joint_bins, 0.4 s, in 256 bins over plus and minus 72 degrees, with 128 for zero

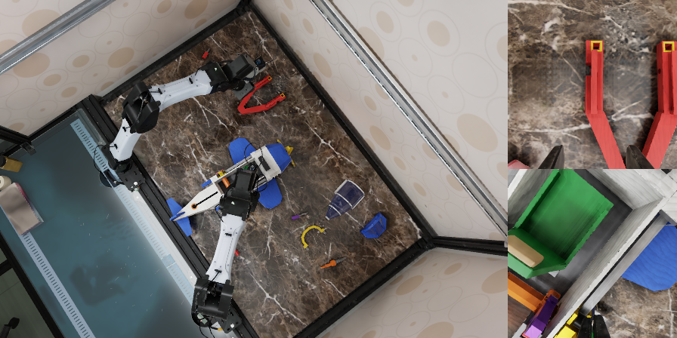R joints 42 103 79 -50 2 6, 300 -55 111, 20 14 -97, 55 -83 0, 3. L joints -5 128 105 -41 -2 -4, 539 265 89, 44 0 -90, -2 -100 0, 45. Camera 262 -157 1346, 9 12 -99, 81 -59 0

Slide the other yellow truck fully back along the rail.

130 126 125 128 128 130 7 128 128 128 128 128 128 124
